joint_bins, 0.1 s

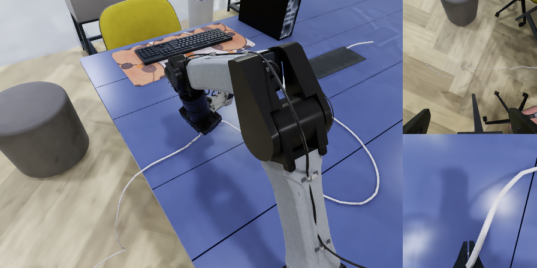R joints 16 126 97 -51 17 76, 457 -318 51, 26 -24 -94, -86 -49 -11, 4. L joints 12 77 99 -85 6 12, 272 442 323, 48 0 -88, -2 -100 0, 92. Camera -26 -204 565, 66 -14 -74, -21 -98 0

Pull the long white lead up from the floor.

121 129 129 132 125 120 0 128 128 128 128 128 128 255
